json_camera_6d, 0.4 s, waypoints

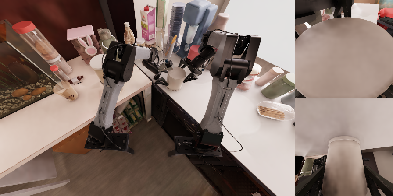R 208 -138 641, -62 55 57, 27 82 -50, 92. L 140 -123 675, 82 53 23, -40 81 -43, 92. Camera 563, -3 -52 -86
{"right": {"position": [0.208, -0.138, 0.641], "rotation": [0.738, 0.151, 0.658, 0.273, 0.825, -0.496], "gripper": 0.092}, "left": {"position": [0.140, -0.123, 0.675], "rotation": [0.414, -0.260, -0.872, -0.403, 0.807, -0.432], "gripper": 0.092}}

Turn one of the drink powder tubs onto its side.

{"right": {"position": [0.192, -0.145, 0.629], "rotation": [0.713, 0.151, 0.685, 0.300, 0.817, -0.493], "gripper": 0.092}, "left": {"position": [0.146, -0.121, 0.664], "rotation": [0.390, -0.269, -0.881, -0.415, 0.802, -0.429], "gripper": 0.092}}
